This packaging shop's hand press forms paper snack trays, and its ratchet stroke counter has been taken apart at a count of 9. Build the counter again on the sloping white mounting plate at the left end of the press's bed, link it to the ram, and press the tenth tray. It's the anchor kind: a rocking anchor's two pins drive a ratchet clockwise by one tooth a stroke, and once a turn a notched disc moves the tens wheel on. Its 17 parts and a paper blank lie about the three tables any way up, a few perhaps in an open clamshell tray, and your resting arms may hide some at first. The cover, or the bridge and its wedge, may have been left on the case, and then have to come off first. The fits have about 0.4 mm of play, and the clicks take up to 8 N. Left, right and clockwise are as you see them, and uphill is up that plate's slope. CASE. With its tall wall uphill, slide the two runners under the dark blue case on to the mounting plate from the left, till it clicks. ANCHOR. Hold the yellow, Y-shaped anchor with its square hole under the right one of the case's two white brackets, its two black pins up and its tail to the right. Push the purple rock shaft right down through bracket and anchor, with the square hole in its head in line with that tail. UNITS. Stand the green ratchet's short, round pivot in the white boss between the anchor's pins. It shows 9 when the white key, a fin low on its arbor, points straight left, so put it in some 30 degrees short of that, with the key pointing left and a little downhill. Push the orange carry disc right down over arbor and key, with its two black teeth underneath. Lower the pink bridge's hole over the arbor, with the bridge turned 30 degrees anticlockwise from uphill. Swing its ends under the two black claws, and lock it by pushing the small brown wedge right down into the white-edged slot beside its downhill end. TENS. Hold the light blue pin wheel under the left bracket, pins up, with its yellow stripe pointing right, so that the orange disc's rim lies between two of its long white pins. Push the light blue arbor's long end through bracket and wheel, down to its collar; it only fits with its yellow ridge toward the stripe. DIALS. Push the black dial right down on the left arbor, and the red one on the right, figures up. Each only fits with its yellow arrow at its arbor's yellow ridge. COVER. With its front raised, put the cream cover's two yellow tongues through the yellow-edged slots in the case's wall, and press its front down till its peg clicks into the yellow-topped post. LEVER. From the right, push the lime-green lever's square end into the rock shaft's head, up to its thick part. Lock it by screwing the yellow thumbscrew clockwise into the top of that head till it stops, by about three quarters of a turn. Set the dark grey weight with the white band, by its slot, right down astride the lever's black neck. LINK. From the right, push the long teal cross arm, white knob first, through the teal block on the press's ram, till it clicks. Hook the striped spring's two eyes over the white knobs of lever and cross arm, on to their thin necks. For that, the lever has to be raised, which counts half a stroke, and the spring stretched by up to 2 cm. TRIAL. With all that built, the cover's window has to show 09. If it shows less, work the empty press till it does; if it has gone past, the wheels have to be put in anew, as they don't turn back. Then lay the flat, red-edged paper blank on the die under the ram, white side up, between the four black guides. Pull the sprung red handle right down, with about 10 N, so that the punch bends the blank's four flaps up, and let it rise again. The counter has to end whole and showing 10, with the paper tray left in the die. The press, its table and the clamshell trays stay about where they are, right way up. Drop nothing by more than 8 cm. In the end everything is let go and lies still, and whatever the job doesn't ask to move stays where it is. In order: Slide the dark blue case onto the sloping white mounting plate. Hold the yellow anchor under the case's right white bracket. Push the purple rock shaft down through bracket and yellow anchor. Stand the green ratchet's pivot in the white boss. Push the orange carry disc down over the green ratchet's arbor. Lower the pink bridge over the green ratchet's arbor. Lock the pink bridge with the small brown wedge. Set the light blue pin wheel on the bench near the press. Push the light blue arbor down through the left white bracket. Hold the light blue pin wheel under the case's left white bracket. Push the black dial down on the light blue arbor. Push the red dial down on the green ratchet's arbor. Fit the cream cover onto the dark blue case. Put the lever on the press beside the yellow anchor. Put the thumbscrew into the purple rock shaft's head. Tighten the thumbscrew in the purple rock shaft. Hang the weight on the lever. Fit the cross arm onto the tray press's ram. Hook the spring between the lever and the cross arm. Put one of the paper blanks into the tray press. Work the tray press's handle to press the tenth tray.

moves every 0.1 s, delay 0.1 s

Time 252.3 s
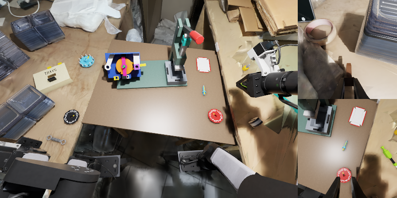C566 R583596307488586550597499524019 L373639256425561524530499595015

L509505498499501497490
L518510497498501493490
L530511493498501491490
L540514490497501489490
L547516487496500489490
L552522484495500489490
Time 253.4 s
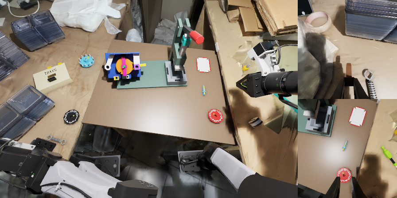C566 R583596307488586550597499524019 L392636255429565526538503593015

L514500515481514492490
L513500515480514493490
L514502514479514494490
L514503513478514495490
L514502511478514497490
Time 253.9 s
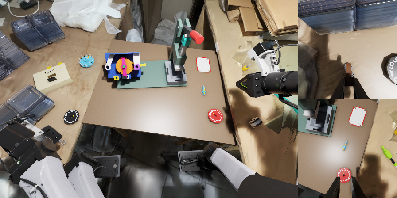C566 R583596307488586550597499524019 L398634266442576529560516578015

L513500511478514498490
L514500510478515500490
L514499510478515501490
L514500509477515502490
L515499508477515504490
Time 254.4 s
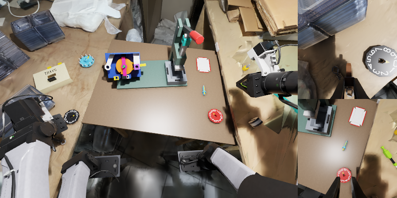C566 R583596307488586550597499524019 L404631277450583526578530555015

L514498508478515505490
L515497508478516507490
L514498507477516508490
L515498507478516509490
L515497506478516510490
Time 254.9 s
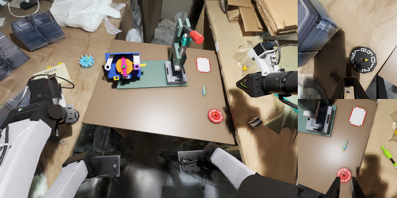C566 R583596307488586550597499524019 L413628287452585522587543525015

L516496506479516511490
L516496506479516513490
L516496506480517514490
L516496505480517515490
L517495505481517516490
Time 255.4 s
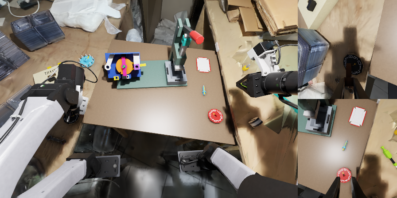C566 R583596307488586550597499524019 L423624296448583522584554495015

L518494505481517517490
L519494505482517518490
L519494504483517519490
L520494504484518521490
L521494503485518522490
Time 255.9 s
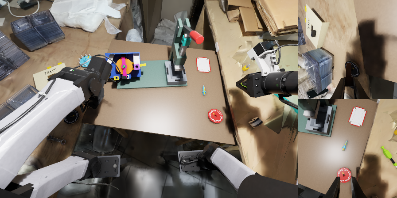C566 R583596307488586550597499524019 L436621304443578527570563466015

L522493503486518522490
L522493502487518523490
L523492502488518523490
L523493501488518523490
L523494500489517523490
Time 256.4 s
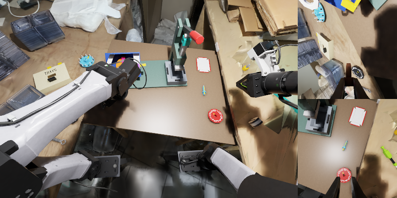C566 R583596307488586550597499524019 L452618309440571537547569445015

L522494499491517524490
L522495497492516523490
L521495497493516523490
L518496499494514521490
L516498502494512520490
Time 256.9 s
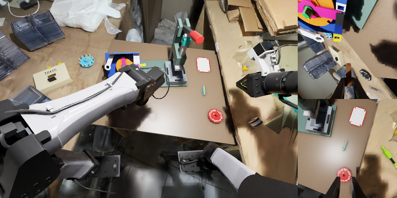C566 R583596307488586550597499524019 L468615311440564549523572434015

L513500508495509517490
L512503514497507515490
L507504518497504513490
L504506521497503512490
L502507523498502510490
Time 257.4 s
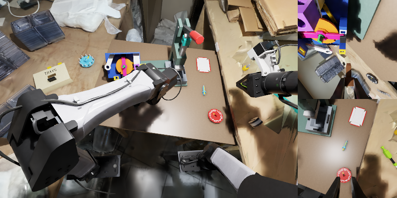C566 R583596307488586550597499524019 L477615316441560554511572431015

L500507523498501510490
L497508523499500509490
L497509523499499509490
L495511521499499508490
L495512520499499508490
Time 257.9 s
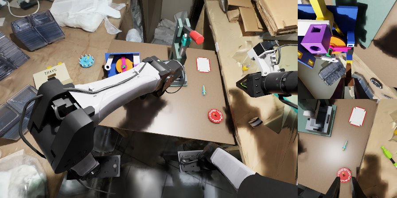C566 R583596307488586550597499524019 L481616323441560555509572431015

L493511514499499508490
L492512512499499508490
L492512511499499508490
L491512510499499508490
L490513510499499508490
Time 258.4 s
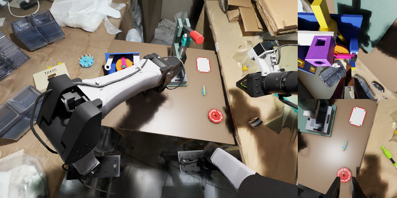C566 R583596307488586550597499524019 L482617327441560554509572431015

L490514510499499508490
L490513508499499508490
L489514507499499509490
L489514506498499509490
L488514504498498509490
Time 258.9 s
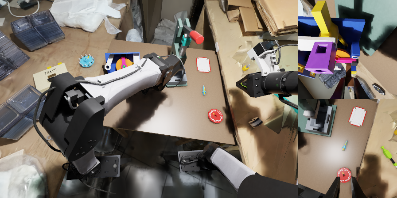C566 R583596307488586550597499524019 L482618329442560555509572431015

L487514502497498509490
L487512502497498509490
L487511502498498509490
L488511502498498508490
L488511502498498508490
L488511502498498508490
L488511502498498508490
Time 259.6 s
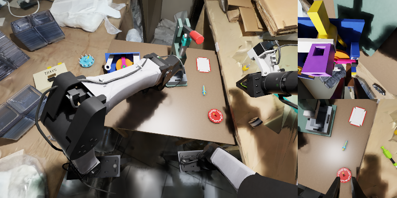C566 R583596307488586550597499524019 L481619330441560554509572431015

L490510501498499507490
L493506500499499506490
L495502498499500504490
L497502497
L497502497
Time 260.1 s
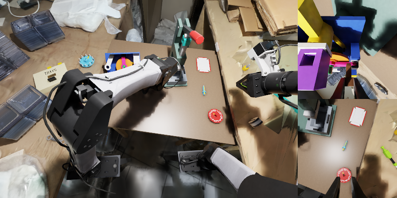C566 R583596307488586550597499524019 L479621331437556553505572431015

L498502497
L498502497
L499501498
L499501498
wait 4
L500502499
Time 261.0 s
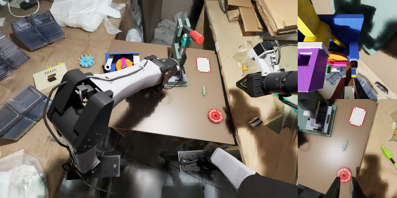C566 R583596307488586550597499524019 L479622331436556553505571430015

L502503500499500498490
L502504499
L502505499
L500504498499500499490
L500503498
L501502499
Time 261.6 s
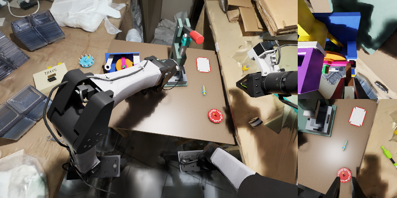C566 R583596307488586550597499524019 L478623330436556552504571429015

hold
L502500501
L502500501
L502500501
L503500501
L502500501
L502500501
L502500501
L502499501
L502499501
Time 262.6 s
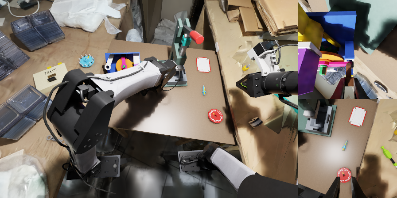C566 R583596307488586550597499524019 L478623329436557552504570428015

L502498501
L501498501
L501498501
L501498501
L500498500
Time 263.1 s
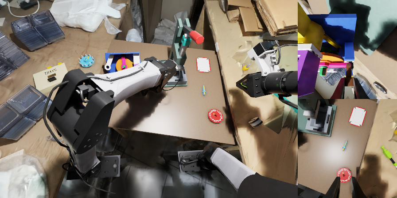C566 R583596307488586550597499524019 L478624330436557552505570429015

L500498500
L500498500
L500498500
L500498500
L500498500
L500498500
L500498500
L500498500
L500498500
L500500500500500501490
L500501500
L500503500499500501490
L500504500
L500506500498500502490
L500507500498500502490
L500507500498500502490
L500507500498500502490
L500507500498500502490
L500507500498500502490
L501506503499501501490
L502506506501501501490
L502506506
L501506504
L498506502500499501490
L498506502
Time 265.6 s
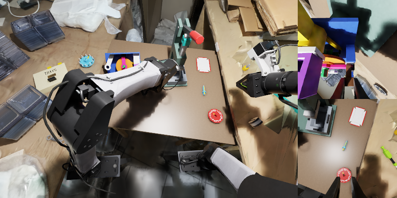C566 R583596307488586550597499524019 L479624330437557553505571429015

L498506502
L498506501
L498506501
L498506501
L499506501
L499506501
L499505501
L498503499
L496502498
L496502498500499502490
L495502499
L495505497498499502490
L495507496496499501490
L498508497497500500490
L502509499498500498490
L503507501499501499490
L504505502500502499490
L503503503501501499490
L502501504502501500490
L499501503502500501490
